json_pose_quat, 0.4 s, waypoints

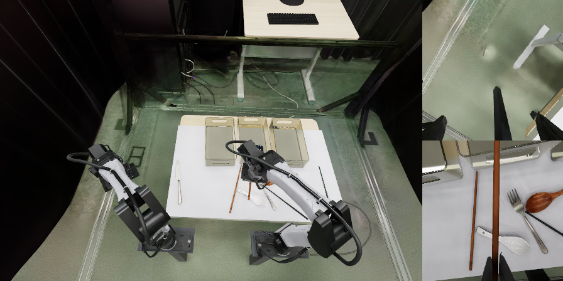R 240 -105 140, 28 -2 -96, -15 -99 -3, 6. L 208 432 126, 21 14 -97, 56 -83 0, 92. Camera -154 48 981, 56 2 -83, 4 -100 0
{"right": {"position": [0.240, -0.105, 0.140], "rotation": [0.003, -0.987, 0.077, -0.141], "gripper": 0.006}, "left": {"position": [0.208, 0.432, 0.126], "rotation": [0.038, -0.948, -0.290, -0.122], "gripper": 0.092}}

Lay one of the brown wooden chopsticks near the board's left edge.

{"right": {"position": [0.239, 0.050, 0.135], "rotation": [-0.010, -0.989, 0.034, -0.145], "gripper": 0.000}, "left": {"position": [0.206, 0.433, 0.125], "rotation": [0.040, -0.947, -0.293, -0.121]}}
